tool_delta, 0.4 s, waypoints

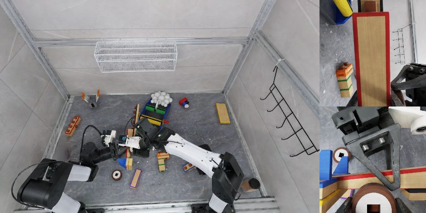R -108 748 319, -59 80 10, 4 -9 99, 51. L -139 778 346, 92 7 39, 11 -99 -8, 31. Camera 912, 2 79 61, 100 -2 0

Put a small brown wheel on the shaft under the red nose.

R499500501500501500459 L499495501502500500469
